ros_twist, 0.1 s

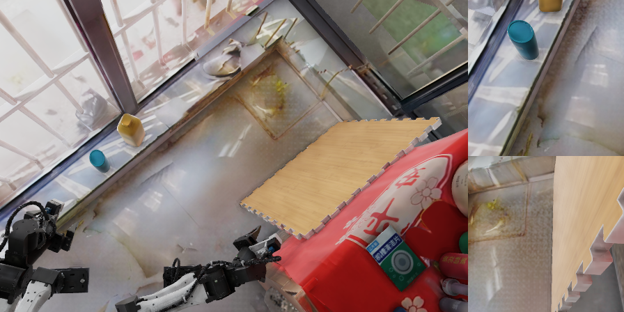R 150 -436 459, 65 -57 -51, -74 -63 -23, 41. L 199 161 500, 57 -26 -78, -41 -91 0, 93. Camera 166 -190 1747, 17 -12 -98, -1 -99 12

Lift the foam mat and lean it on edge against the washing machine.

right_twist: {linear: {x: 0.000, y: 0.000, z: 0.000}, angular: {x: 0.00, y: 0.00, z: 0.00}}
right_gripper: {position: 0.042}
left_twist: {linear: {x: 0.000, y: 0.000, z: 0.000}, angular: {x: 0.00, y: 0.00, z: 0.00}}
left_gripper: {position: 0.094}
